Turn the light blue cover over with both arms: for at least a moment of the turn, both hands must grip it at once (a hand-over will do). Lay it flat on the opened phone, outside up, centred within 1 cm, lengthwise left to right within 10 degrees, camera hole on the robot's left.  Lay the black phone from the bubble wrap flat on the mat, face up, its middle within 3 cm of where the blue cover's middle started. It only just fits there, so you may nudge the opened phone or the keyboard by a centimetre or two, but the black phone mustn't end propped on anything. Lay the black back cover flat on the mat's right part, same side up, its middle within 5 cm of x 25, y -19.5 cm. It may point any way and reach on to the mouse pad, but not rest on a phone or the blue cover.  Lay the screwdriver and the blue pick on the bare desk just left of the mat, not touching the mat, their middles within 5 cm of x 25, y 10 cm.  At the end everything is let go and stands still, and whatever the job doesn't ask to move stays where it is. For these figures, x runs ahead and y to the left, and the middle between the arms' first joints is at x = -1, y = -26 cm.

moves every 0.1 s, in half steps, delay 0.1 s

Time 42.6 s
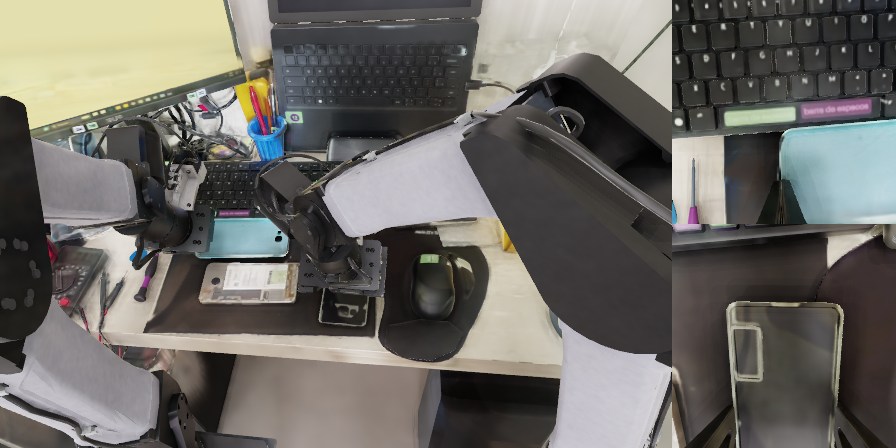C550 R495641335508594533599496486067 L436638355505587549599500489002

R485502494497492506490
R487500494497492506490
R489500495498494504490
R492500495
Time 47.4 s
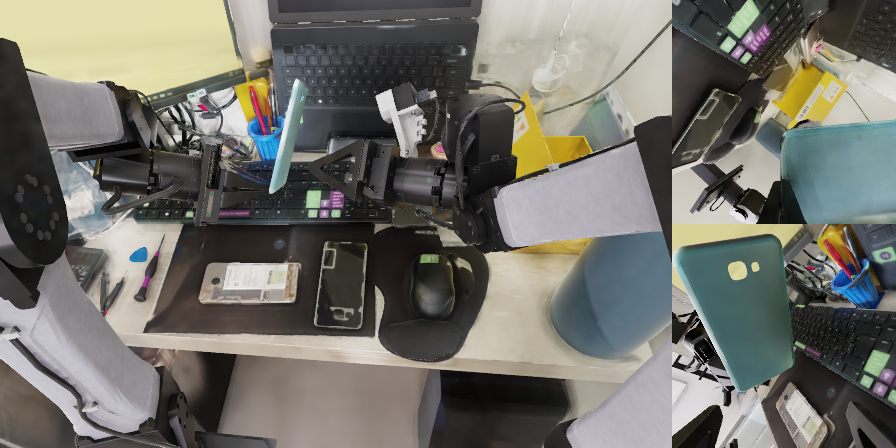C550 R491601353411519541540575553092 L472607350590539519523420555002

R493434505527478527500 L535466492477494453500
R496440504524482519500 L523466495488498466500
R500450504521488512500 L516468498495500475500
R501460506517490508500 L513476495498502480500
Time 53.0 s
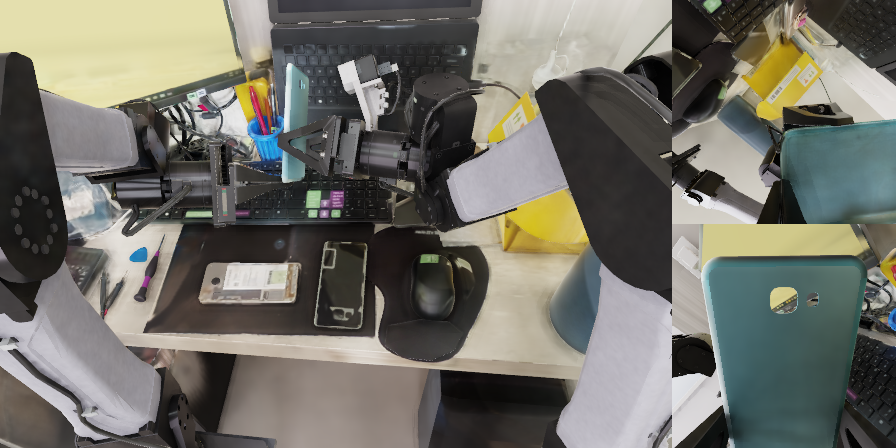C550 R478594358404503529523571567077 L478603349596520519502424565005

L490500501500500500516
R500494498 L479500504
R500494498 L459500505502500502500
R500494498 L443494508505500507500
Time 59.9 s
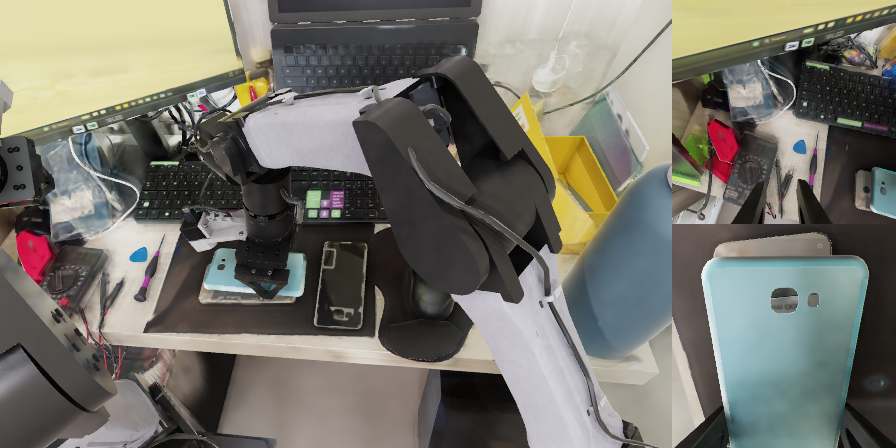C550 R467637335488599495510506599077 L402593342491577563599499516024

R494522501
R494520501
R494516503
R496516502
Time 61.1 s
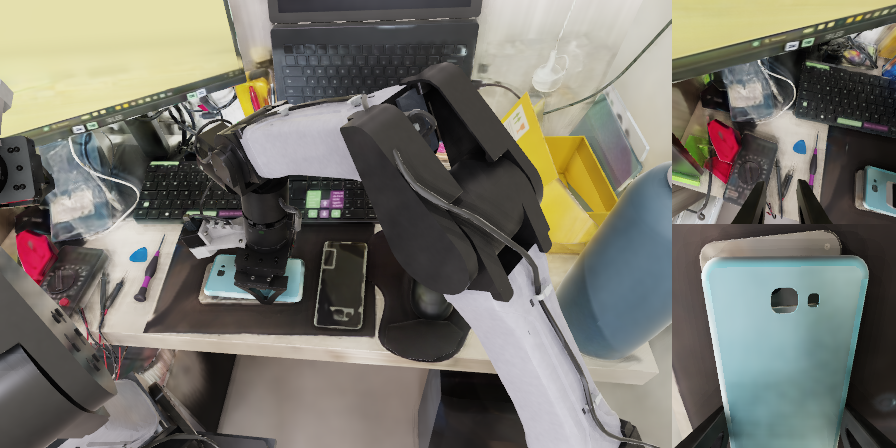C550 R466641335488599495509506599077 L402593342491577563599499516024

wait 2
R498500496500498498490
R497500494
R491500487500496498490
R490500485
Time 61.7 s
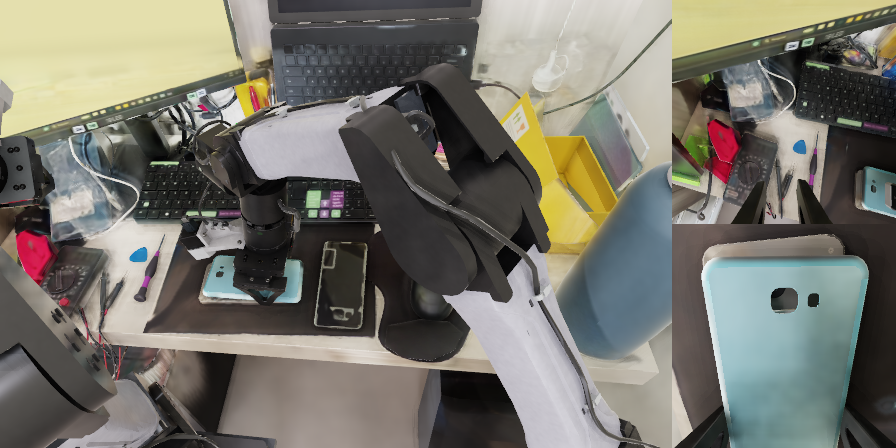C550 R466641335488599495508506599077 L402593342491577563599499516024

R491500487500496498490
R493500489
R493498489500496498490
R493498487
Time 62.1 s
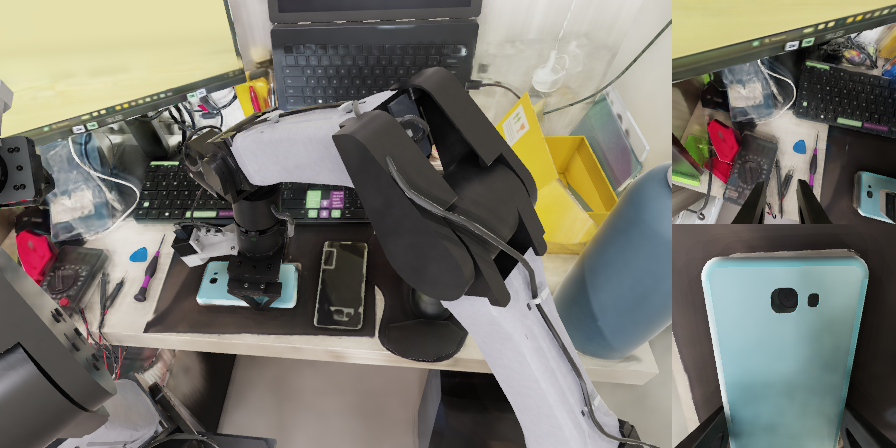C550 R464641333488599495506506600077 L402593342491577563599499516024

R491498487
R493500487500496498490
R497498492
R498498496
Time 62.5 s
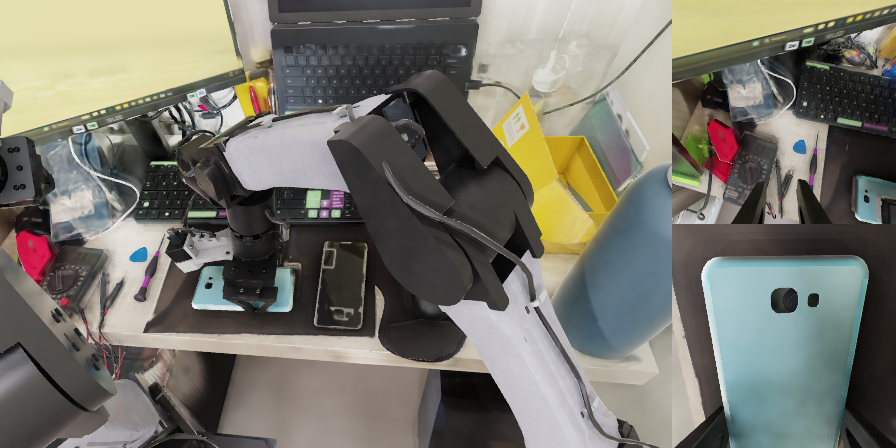C550 R463641331488599495504506600077 L402593342491577563599499516024

hold
hold
R502498498500500498514
R502498500500500498513
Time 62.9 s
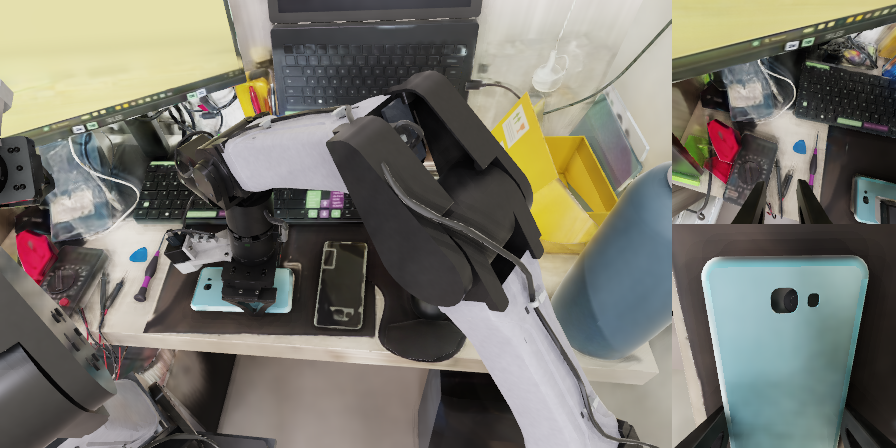C550 R463641331488599495503506600077 L402593342491577563599499516024

R502498500500500498511
hold
hold
hold
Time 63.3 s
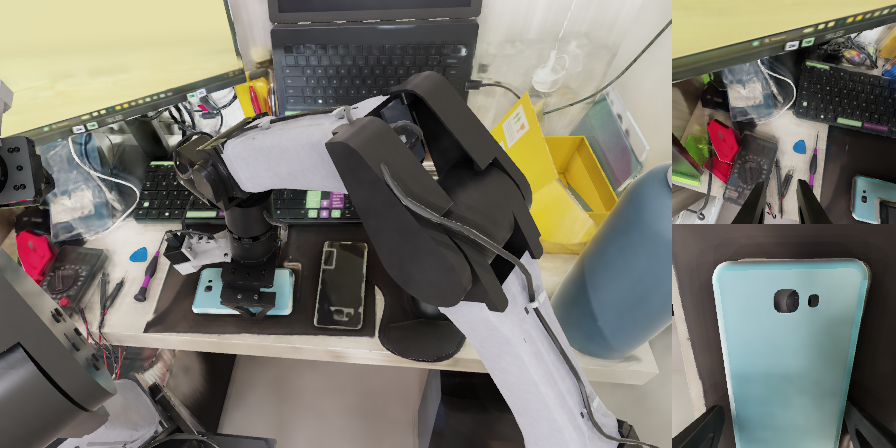C550 R462641331489599495503506600088 L402593342491577563599499516024

R502496500
R502494502
R500476502504500504500
R495458506507500509500
R495436508511500513500
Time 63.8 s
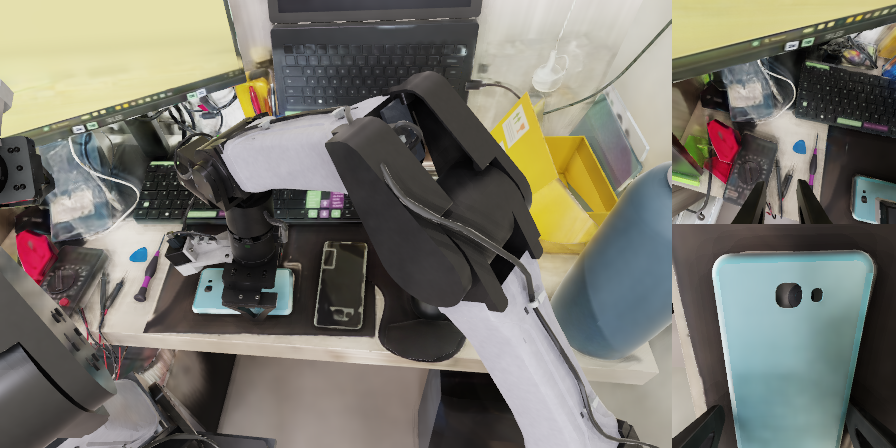C550 R463641330490599494503506600088 L402593342491577563599499516024

R493412509514500518500
R514400522516500520500
R535398532516500520500
R562420541510500515500
R579444549507500511500
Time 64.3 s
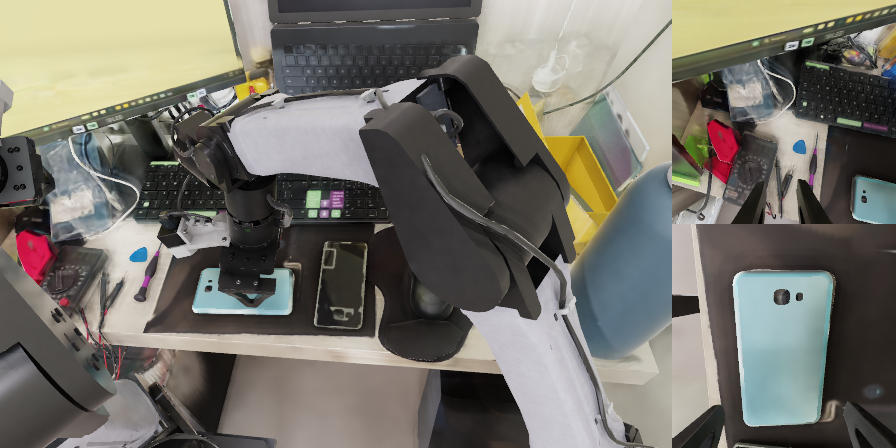C550 R464631333483599500503501600088 L402593342491577563599498516024

R587462548503498506500
R560468525501496506500
R552464520503492508500
R558458525503492510500
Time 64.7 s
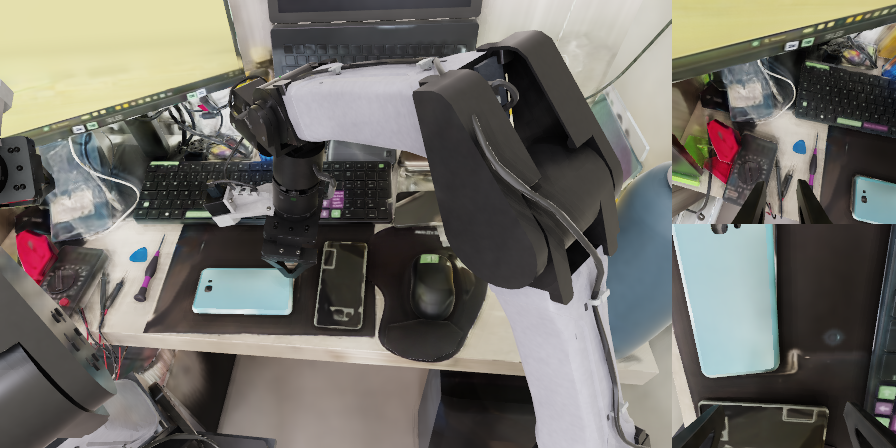C550 R477630341484599501507500600088 L402593342491577563599498516024

R569454532505492511500
R557456527505494511500
R562462525505494511500
R562466521505492511500
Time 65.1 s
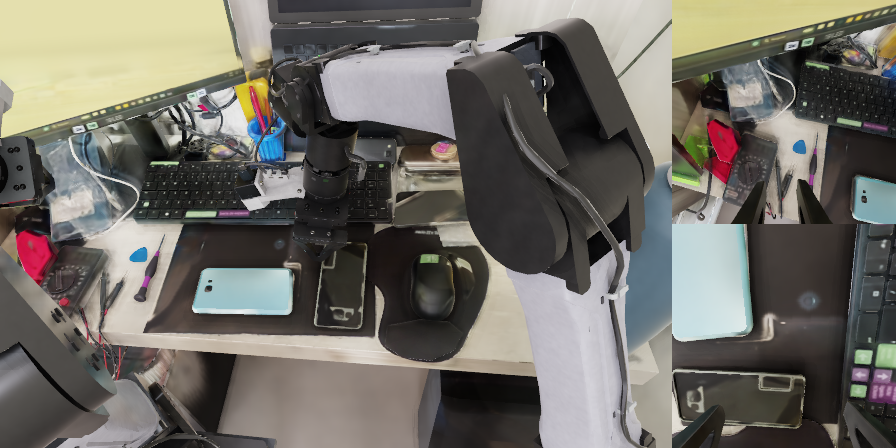C550 R487628347484599501506500600088 L402593342491577563599498516024

R570468524505492511500
R552468518505494511500
R558470523507494511500
R560474521507492511500
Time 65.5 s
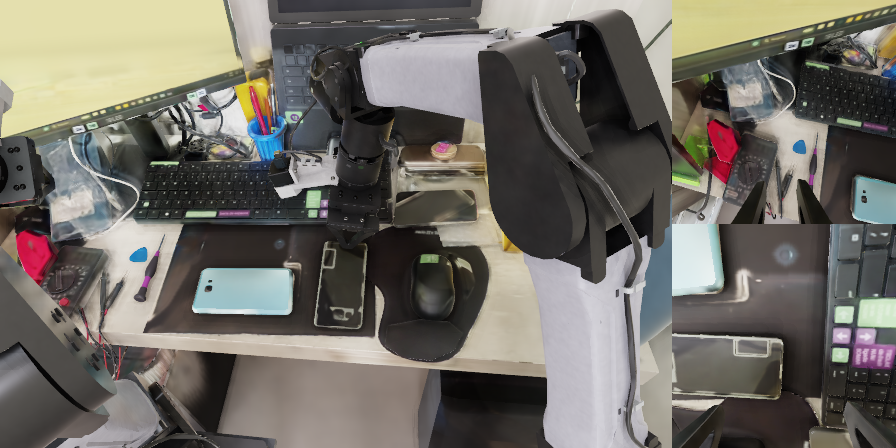C550 R497628352484599501506500600088 L402593342491577563599498516024

R570476524509490511500
R550474518509492511500
R554474524511492511500
R555474528513490513500
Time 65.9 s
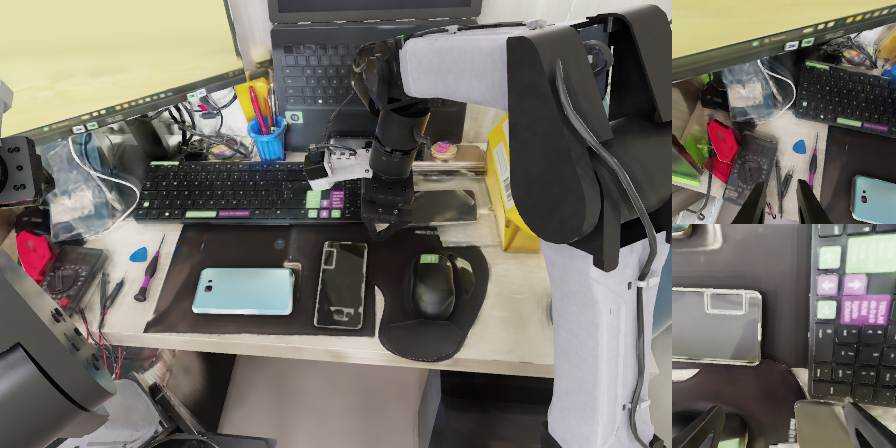C550 R508630356484599501505500600088 L402593342491577563599498516024

R565476533513490513500
R549478526513492511500
R553482530513492511500
R547486529513492511500
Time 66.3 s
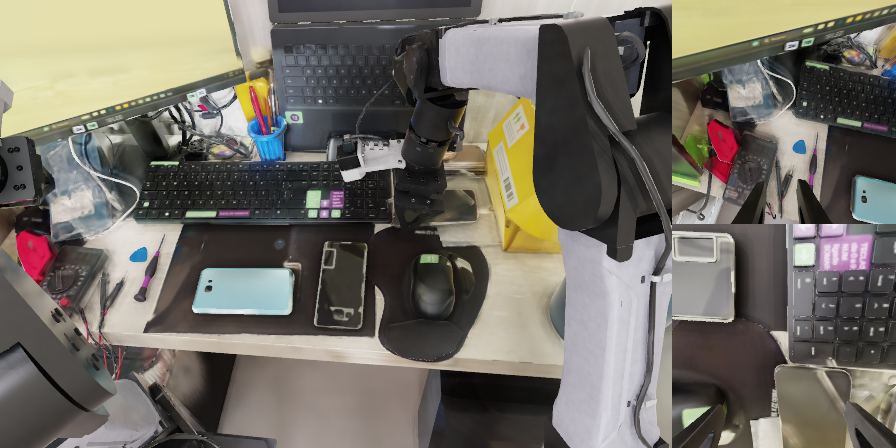C550 R518630360483598502504498600088 L402593342491577563599498516024

R547490531513492511500
R543492531511492511500
R533502530509494509500
R519508526505492509500
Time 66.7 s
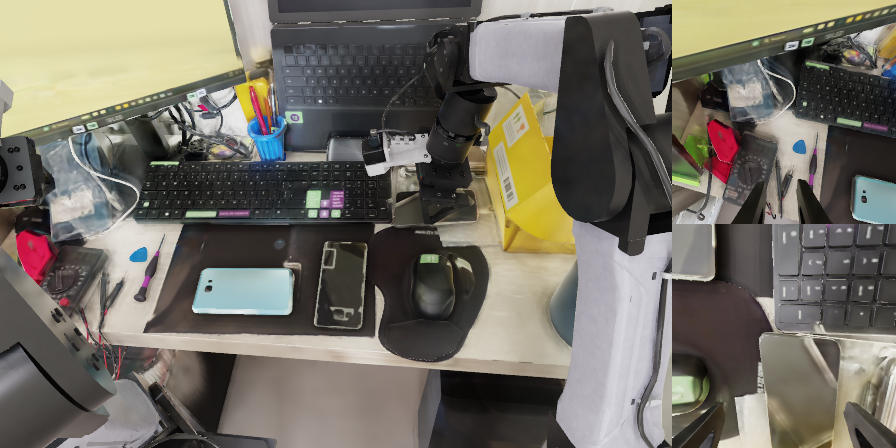C550 R527630363482598504503497600088 L402593342491577563599498516024

R511512525505494509500
R509510525505494509500
R508504521505496509500
R507498523507498509500
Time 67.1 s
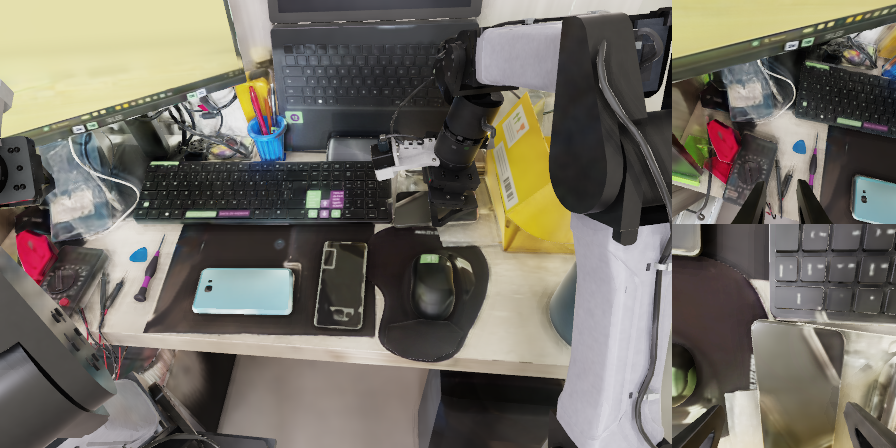C550 R529633364482598502500498600088 L402593342491577563599498516024

R502500520505498509500
R498504518505498511500
R496508516503498510500
R496506514503500508500
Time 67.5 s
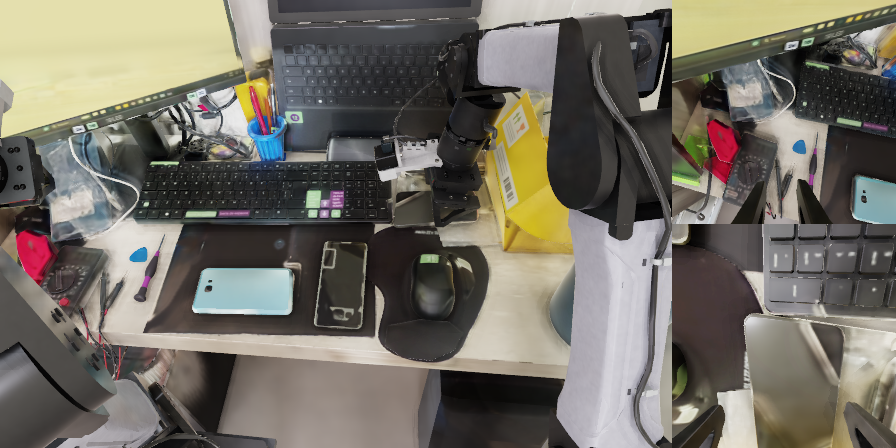C550 R530635365482598501500499600088 L402593342491577563599498516024

R498500516505500509500
R498494518507500509500
R498490518507500509500
R498490518507500509500
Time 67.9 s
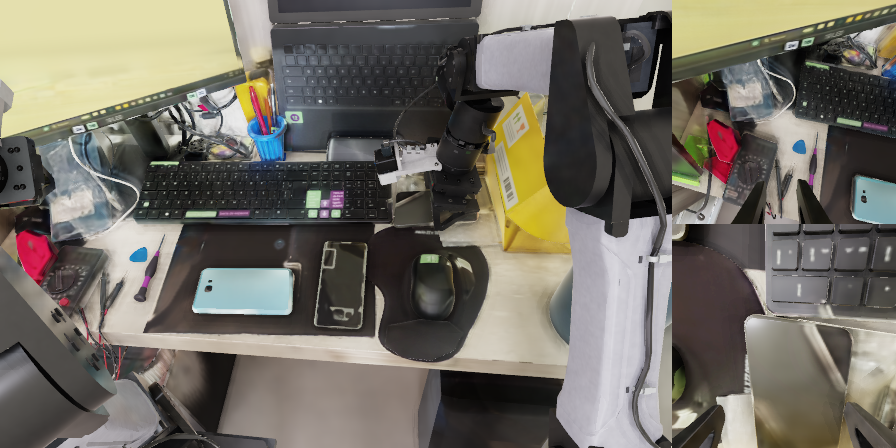C550 R530636365482598499500501600088 L402593342491577563599498516024

R498490518507500509500
R498494514507500507500
R497496510506500505500
R495498506
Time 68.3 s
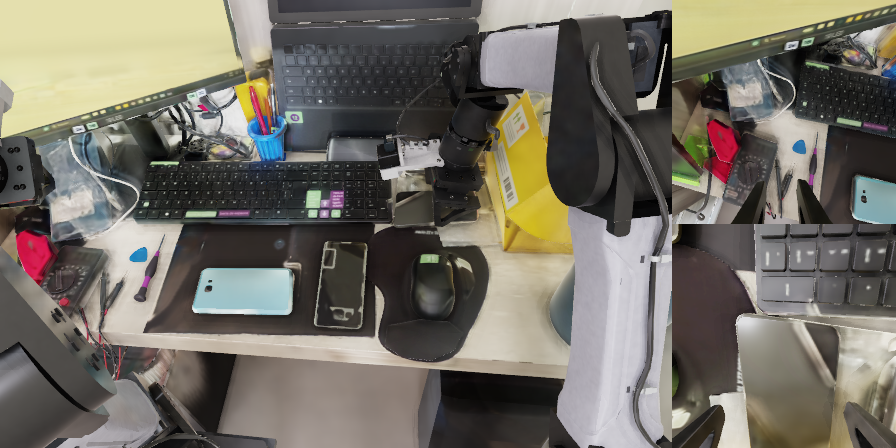C550 R530635367479598502500498600088 L402594342491577563599498516024

R496498500
hold
hold
R500500496
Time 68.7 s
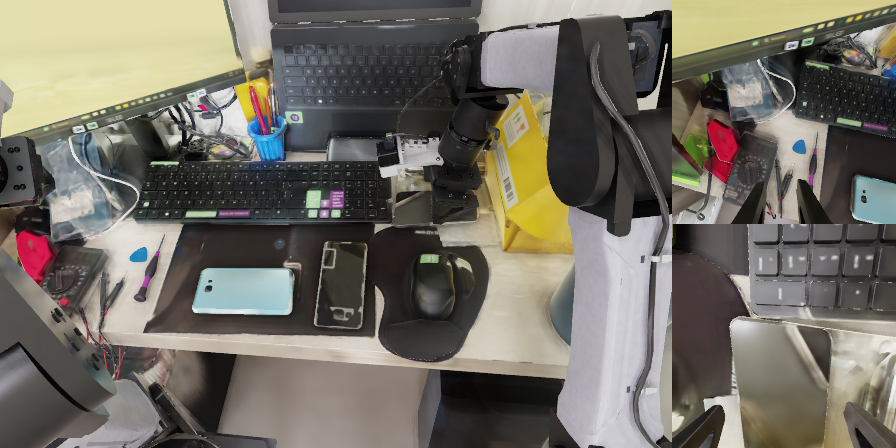C550 R530635367478597503500497600088 L402594342491577563599498516024

R500500496
R500500496
R501500494
R500500496
R500500496
R500498496
R502498496
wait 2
R500496500
R500496500
R500496500
R502496500
R502500500498500500500
R504504502
R504510502
R504516502496500500500
R506522503494500499500
R506522503494500499500
R506526503492500499500
R506530505492500499500
R506530505492500499500
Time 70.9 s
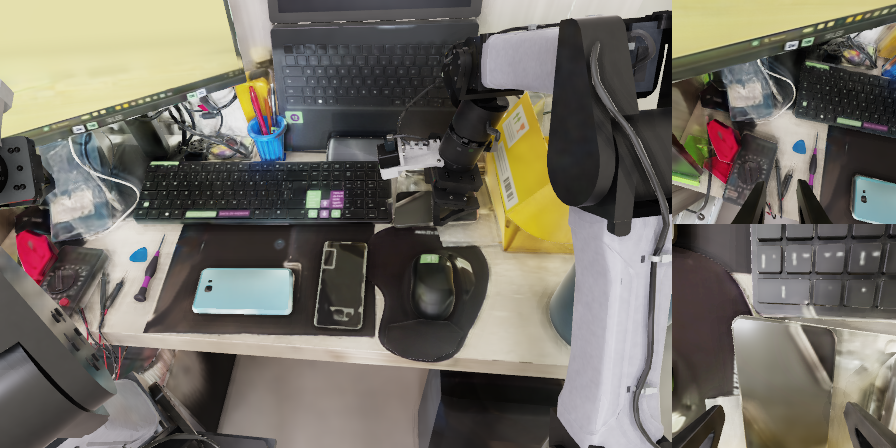C550 R530636367478597502500498600088 L402594342491577563599498516024

R506526505492500499500
R505520507
R503518506
R504518504
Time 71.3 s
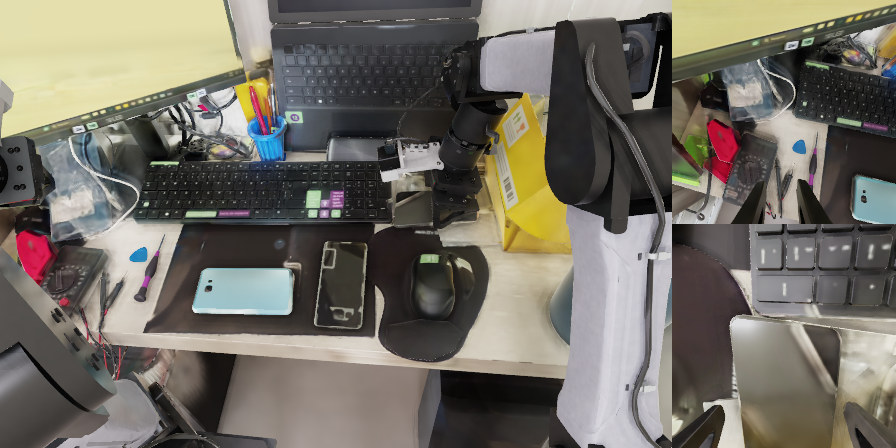C550 R530637367478598501501499600088 L402594342491577563599498516024

R504520504
R504516500
R502510498
R502502496
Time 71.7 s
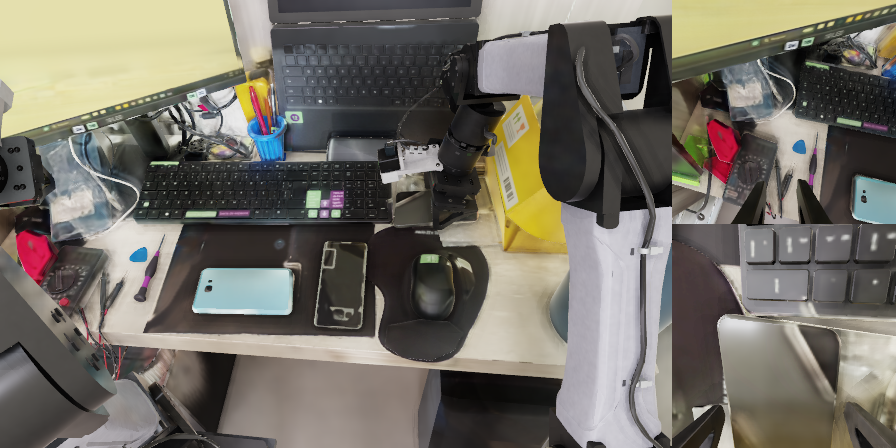C550 R531640368478598499501501600088 L402594342491577563599498516024

hold
hold
hold
hold
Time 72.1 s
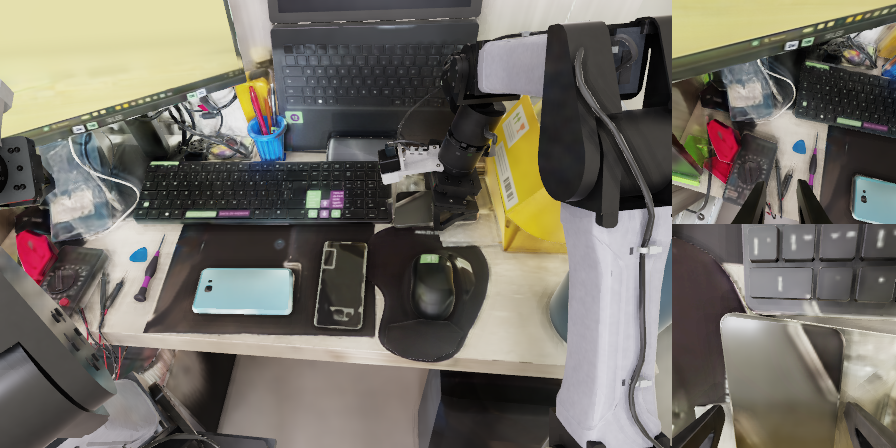C550 R531640367478598498500502600088 L402594342491577563599498516024

hold
R500500502502500500460
R500500500502500500460
R500500500500500500460
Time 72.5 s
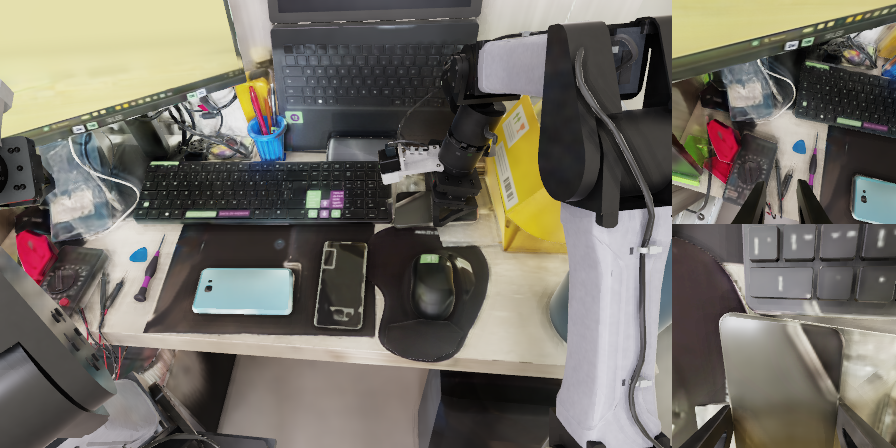C550 R531640367478598498500502600072 L402594342491577563599498516024

R500500500500500500460
R500500500500500500460
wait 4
R500490500504500500490
R500482502
R500460502512500501490
R500438502516500502490
R500416502522500502490
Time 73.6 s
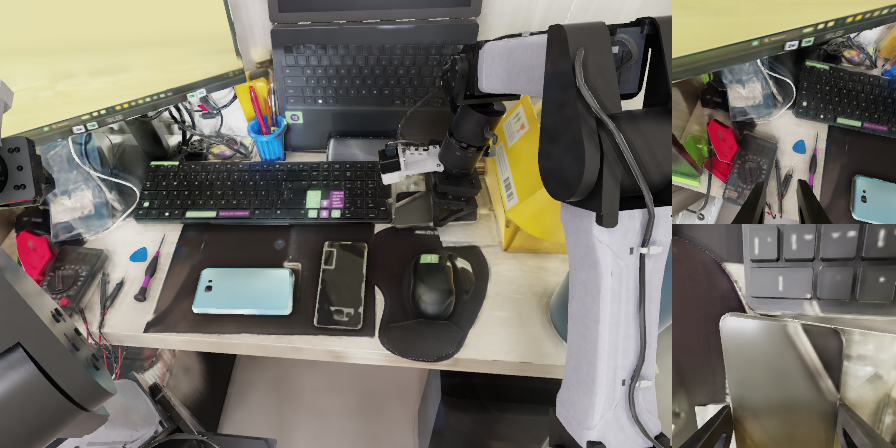C550 R531639367478598498500502600072 L402594342491577563599498516024

R500396504528500503490
R490390503530500503490
R482398500526500503490
R453424489518500502490
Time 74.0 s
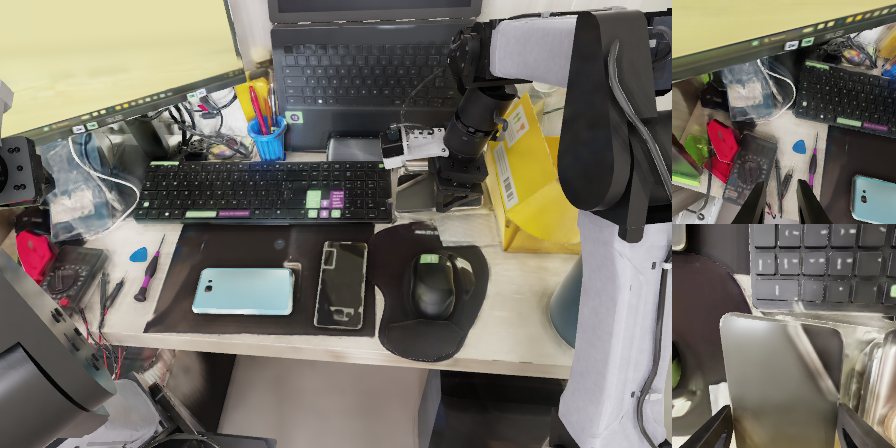C550 R531629368477597508500492600072 L402594342491577563599498516024

R430448478508502501490
R424462473
R417468471502504500490
R421468473500508500490
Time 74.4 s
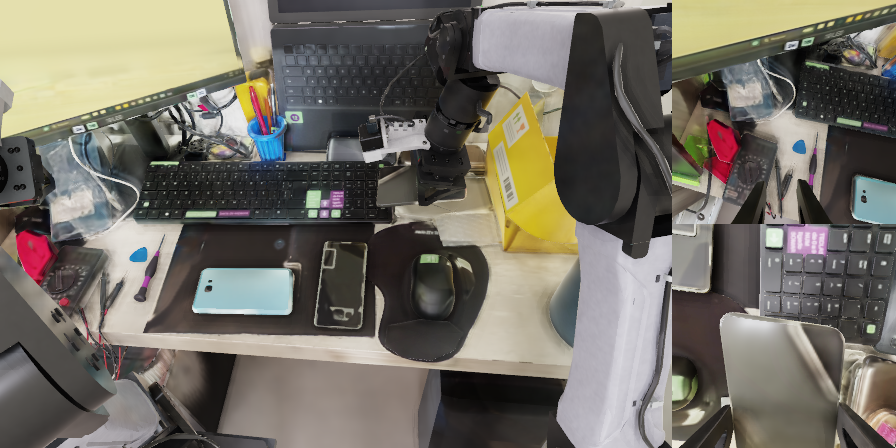C550 R522625366477597509498490599072 L402594342491577563599498516024

R419468473500510500490
R411468472500510500490
R408468478500510500490
R407468484502510502490
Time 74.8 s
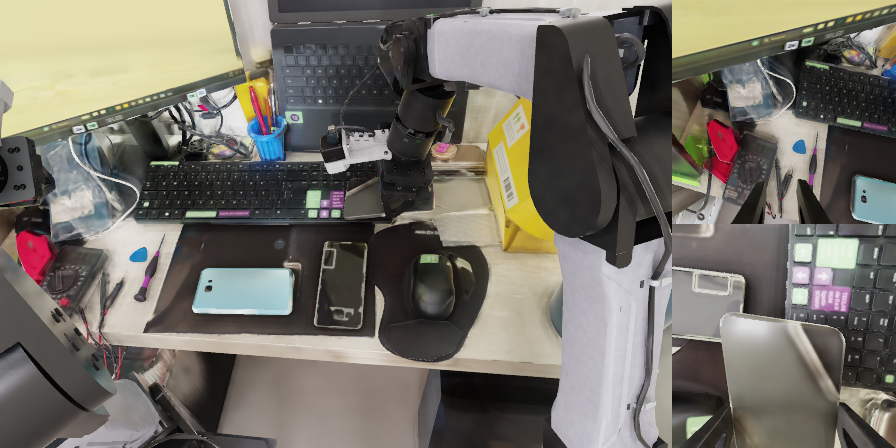C550 R509625360478597505498495600072 L402594342491577563599498516024

R409474488500512502490
R409488484496512500490
R410496480494512499490
R410498478494510499490
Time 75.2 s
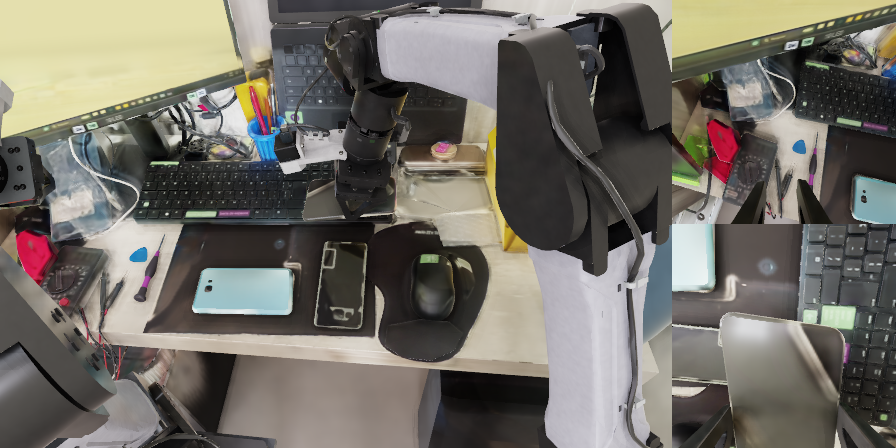C550 R495622357477597504499496600072 L402594342491577563599498516024

R408494478494510499490
R407492482496510500490
R407498486496510500490
R409506488496510500490
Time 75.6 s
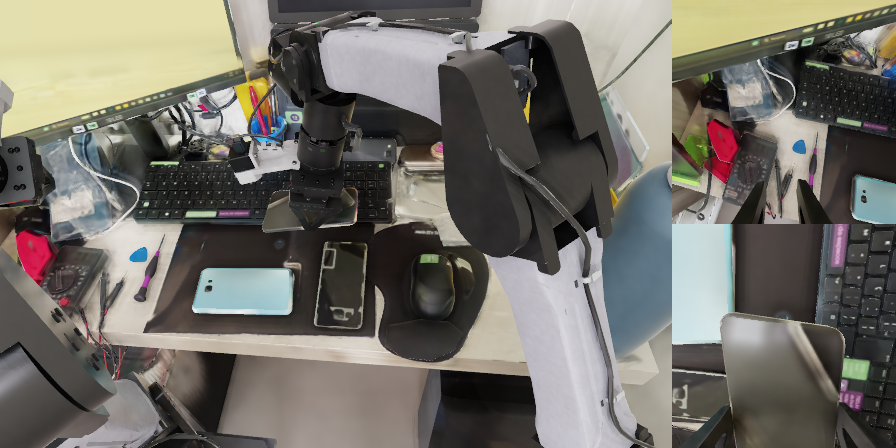C550 R480623354478598500499500600072 L402594342491577563599498516024

R415510490498510500490
R418516495500510500490
R424516497500510498490
R429512502502508500490
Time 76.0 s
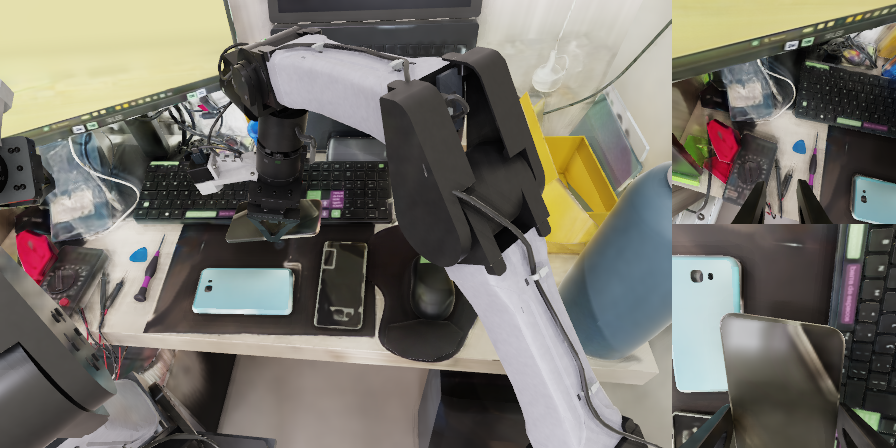C550 R467627352479598498500502600072 L402594342491577563599498516024

R441510503504508500490
R458510499502506500490
R466508500504506500490
R470508503504506500490
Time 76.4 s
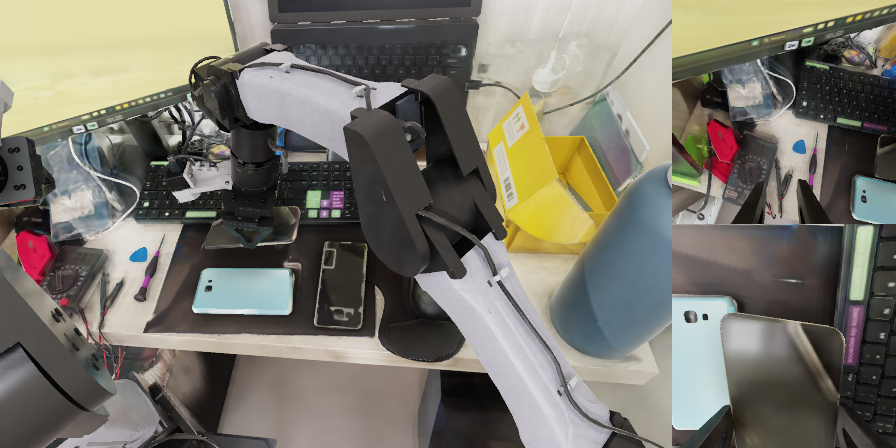C550 R459630352479598498501503600072 L402594342491577563599498516024

R472506503504506500490
R470506503506504501490
R474504501506504501490
R478504502506504503490
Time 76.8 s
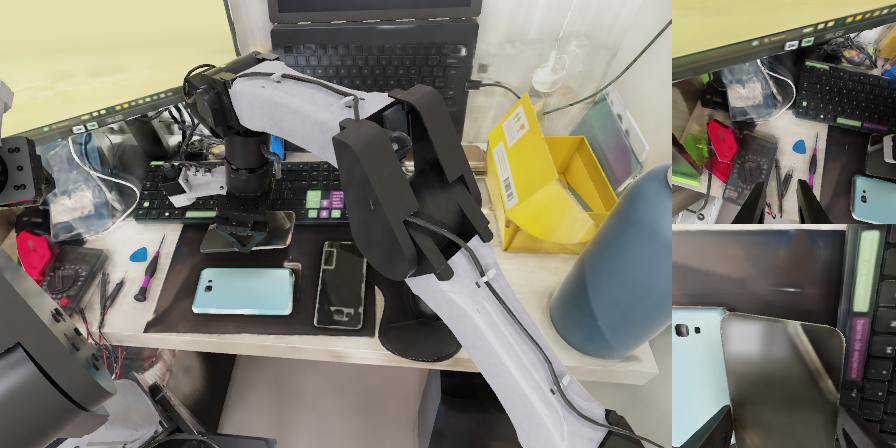C550 R457633352480598497502503600072 L402594342491577563599498516024

R479506504506504503490
R479504506506504503490
R481504504506502503490
R481504504506502503490
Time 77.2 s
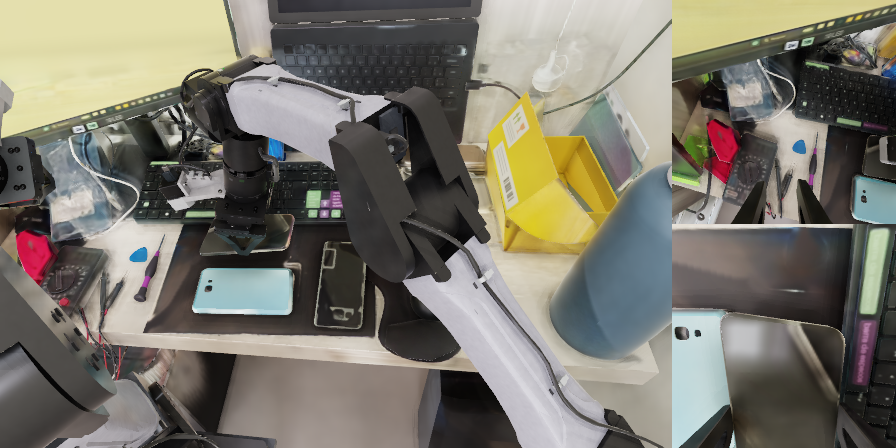C550 R457634352480598497503504600072 L402594342491577563599498516024

R481500506506502503490
R481498504506502503490
R481498506506502503490
R481494506506502505490
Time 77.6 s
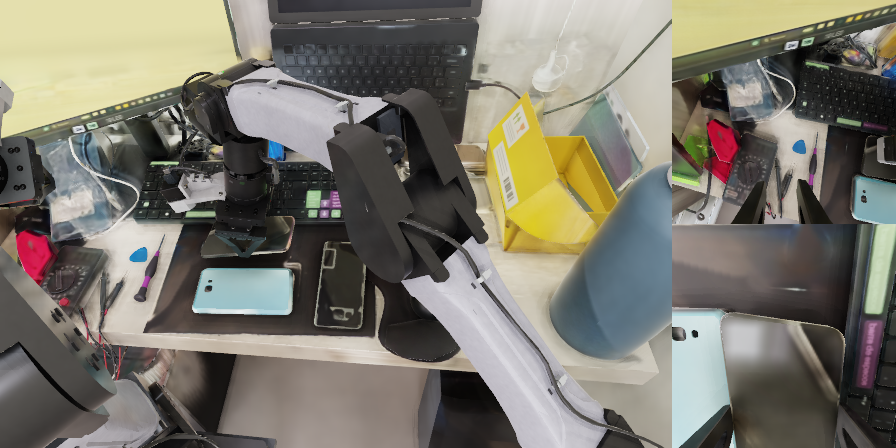C550 R457635352481598497503504600072 L402594342491577563599498516024

R485492506506502505490
R491492507506502505490
R495494508
R500494504
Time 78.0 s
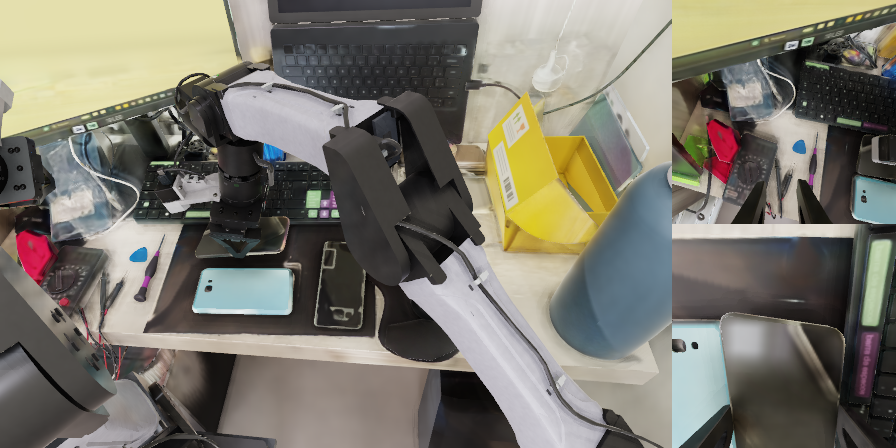C550 R455635352480598499503502600072 L402594342491577563599498516024

R502496500
R502496498
R504496496
R504496496
R504496496
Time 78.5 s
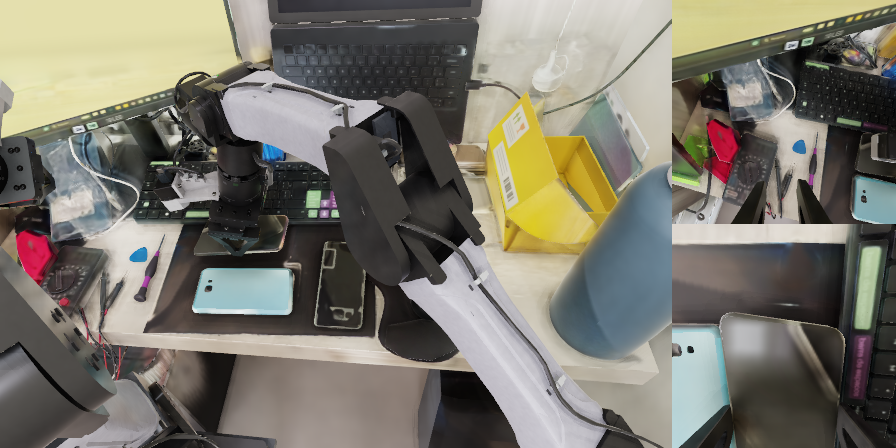C550 R454635353479598500504501600072 L402594342491577563599498516024

R502492498
R502490500
R500490500
R500490500
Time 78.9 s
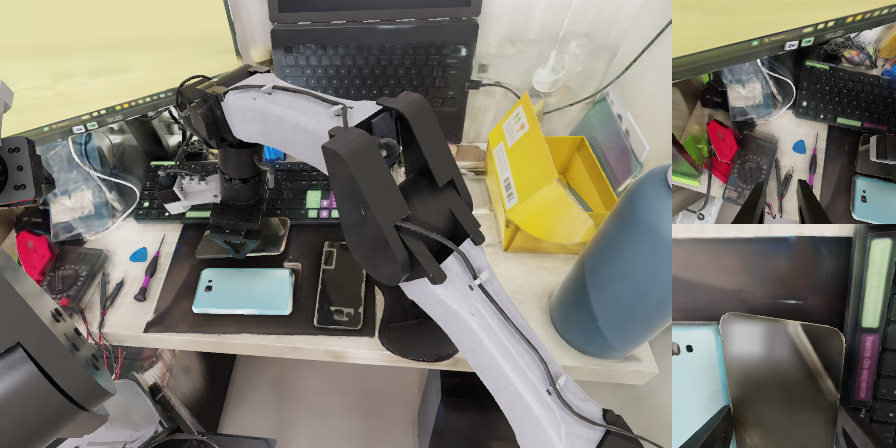C550 R455636352480598499504502600072 L402594342491577563599498516024

R500488502
R500488502
R500488502
R500488502
R500490502
R500494502
hold
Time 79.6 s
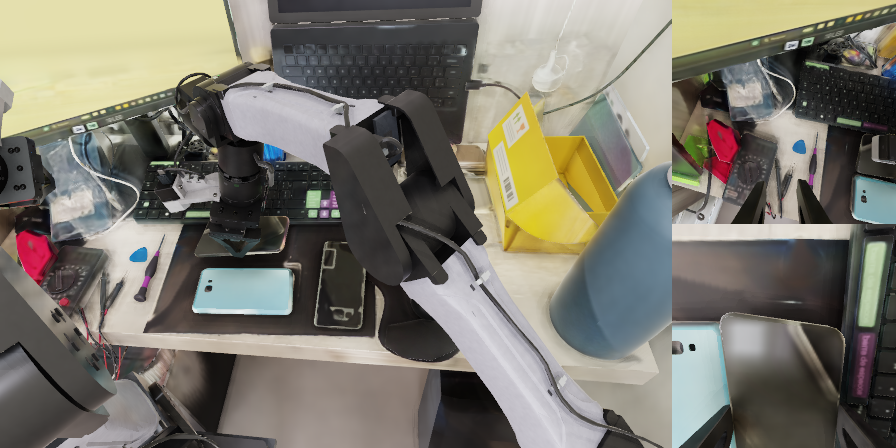C550 R454635352479598499504501600072 L402594342491577563599498516024

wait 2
R502506500
R502512500
R502522500
R500528502
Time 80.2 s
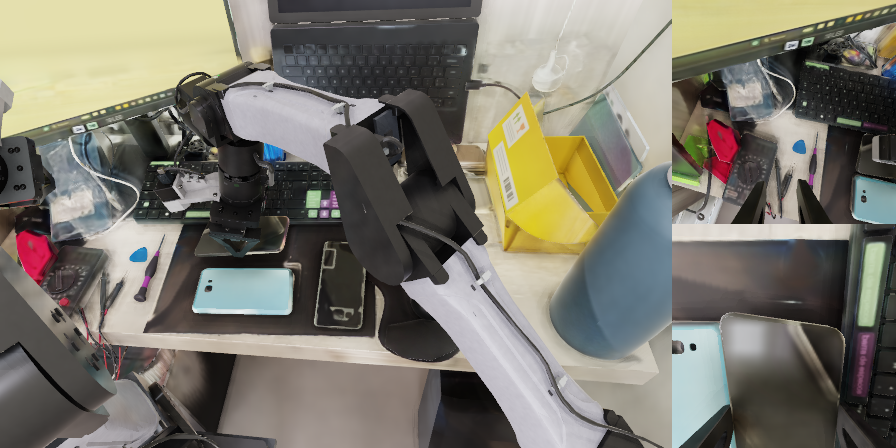C550 R455635352479598499504502600072 L402594342491577563599498516024

R500522504
R497520506
R497522506
R498524504
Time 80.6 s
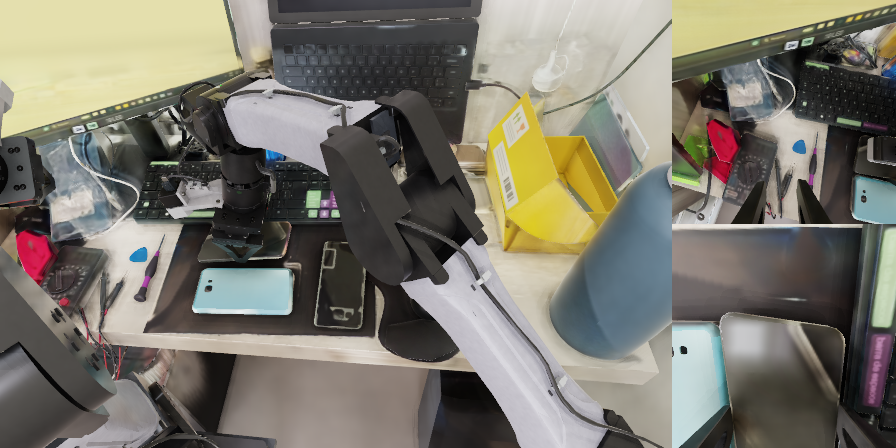C550 R455638352480598499504502600072 L402594342491577563599498516024

R498518504
R498520504
R498522504
R498518504
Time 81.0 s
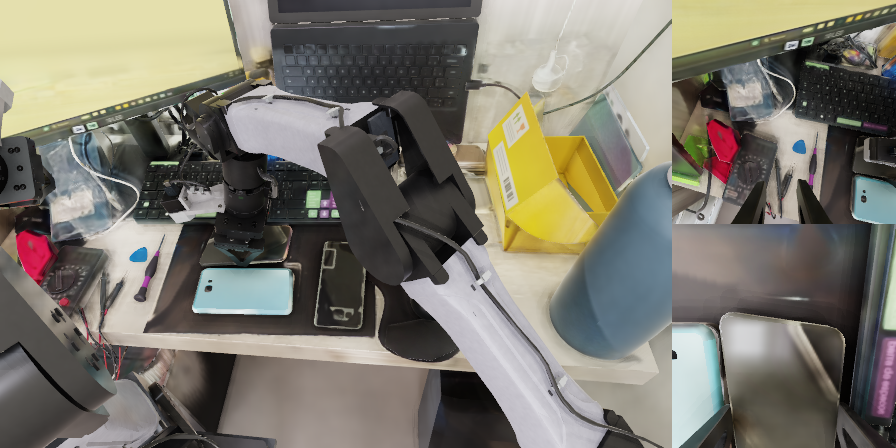C550 R455640352480598499504502600072 L402594342491577563599498516024

R498514502
R498512502
R498510502
R500510502
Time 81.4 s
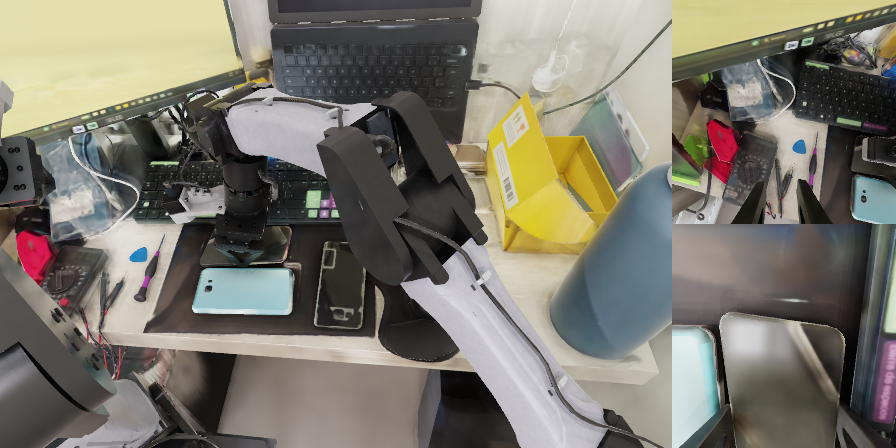C550 R455641352479598500504501600072 L402594342491577563599498516024

R500510502
R500510500
R500510498
R502510498
R500506500
